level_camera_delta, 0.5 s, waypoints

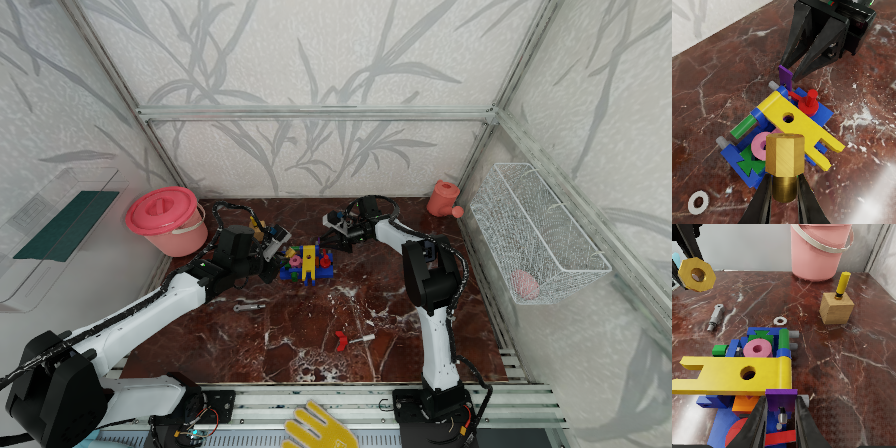R -42 683 488, -94 34 -5, -5 1 100, 21. L -151 634 391, 53 64 55, 71 1 -70, 16. Camera 797, 0 77 64, 100 0 0

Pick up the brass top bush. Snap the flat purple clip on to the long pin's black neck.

R501502501500500499489 L500501499499500500484
